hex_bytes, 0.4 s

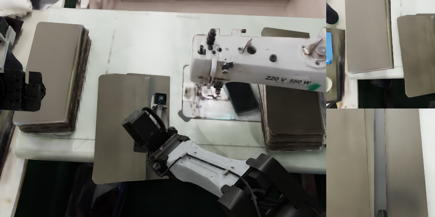R -30 786 295, -14 81 57, 98 19 -3, 0. L -273 511 276, 2 89 46, 100 1 -7, 91. Camera 822, 0 91 42, 100 0 0

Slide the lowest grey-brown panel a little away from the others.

7CB80985E800800800FFF800800800800800800076
